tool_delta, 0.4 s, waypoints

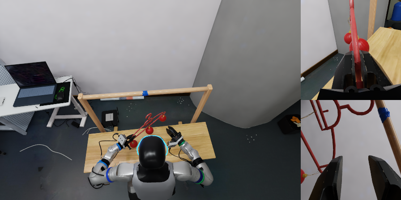R 108 988 426, -66 -15 74, 25 -97 3, 34. L -122 1052 402, 76 11 64, 65 -4 -76, 8. Camera 1238, -1 83 55, 100 1 0

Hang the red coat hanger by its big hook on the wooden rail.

R535540528483516500501 L518451472557503496492
